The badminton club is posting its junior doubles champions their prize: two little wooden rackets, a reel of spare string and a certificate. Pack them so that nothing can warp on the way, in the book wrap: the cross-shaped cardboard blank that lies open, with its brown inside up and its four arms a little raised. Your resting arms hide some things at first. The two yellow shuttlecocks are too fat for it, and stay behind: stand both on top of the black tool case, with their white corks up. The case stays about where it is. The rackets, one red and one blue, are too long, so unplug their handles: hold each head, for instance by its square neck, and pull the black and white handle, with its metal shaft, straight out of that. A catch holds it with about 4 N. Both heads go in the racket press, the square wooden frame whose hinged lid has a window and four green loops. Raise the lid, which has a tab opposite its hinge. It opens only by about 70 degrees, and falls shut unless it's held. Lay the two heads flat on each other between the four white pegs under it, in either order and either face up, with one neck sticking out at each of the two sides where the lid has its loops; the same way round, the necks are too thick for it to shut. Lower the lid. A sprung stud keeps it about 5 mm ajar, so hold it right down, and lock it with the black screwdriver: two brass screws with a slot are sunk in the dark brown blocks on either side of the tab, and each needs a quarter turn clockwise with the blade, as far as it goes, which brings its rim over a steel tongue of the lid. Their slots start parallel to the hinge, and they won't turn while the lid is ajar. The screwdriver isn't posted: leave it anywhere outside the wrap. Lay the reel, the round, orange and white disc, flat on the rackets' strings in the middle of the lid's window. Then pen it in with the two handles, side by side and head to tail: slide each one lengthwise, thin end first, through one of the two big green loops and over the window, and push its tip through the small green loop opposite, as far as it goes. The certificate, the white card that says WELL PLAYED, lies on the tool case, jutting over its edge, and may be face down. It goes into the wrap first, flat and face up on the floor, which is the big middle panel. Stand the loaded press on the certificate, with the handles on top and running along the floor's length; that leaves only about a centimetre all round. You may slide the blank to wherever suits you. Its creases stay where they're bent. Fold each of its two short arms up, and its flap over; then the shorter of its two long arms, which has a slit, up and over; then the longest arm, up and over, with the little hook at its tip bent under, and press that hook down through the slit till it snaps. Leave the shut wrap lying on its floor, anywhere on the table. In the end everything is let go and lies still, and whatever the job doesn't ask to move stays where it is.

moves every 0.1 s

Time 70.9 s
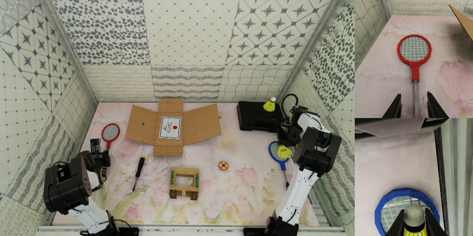C550 R637715385502600506598499478027 L406705374493545589600500508034

R500501500500500500494
R500502499500500500494
R499502499500499500495
R500502499500500500495
R499502499500500500507
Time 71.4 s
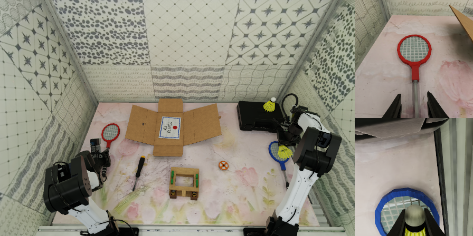C550 R637714385502600506598499478024 L406705374493545589600500508034

R499502499
R499502499
R500502499
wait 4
R495489489495500502500
R491477478491500504500
R492457481492500503500
R497438491497500500500
